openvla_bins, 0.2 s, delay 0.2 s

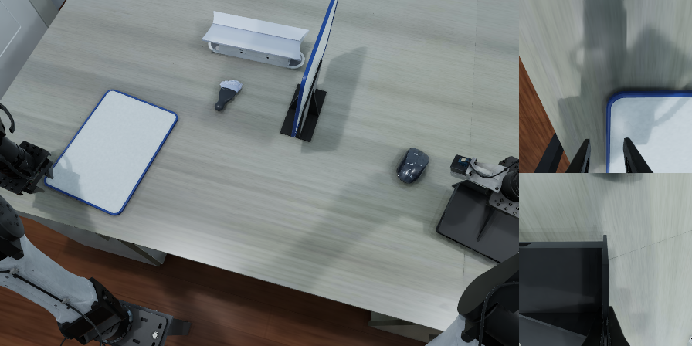R 484 41 761, 12 17 98, 47 -88 10, 4. L -483 21 819, -2 39 92, 40 -84 36, 32. Camera 807, 0 -40 -92

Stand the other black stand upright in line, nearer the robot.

128 128 128 127 127 128 0 128 128 128 128 128 128 84
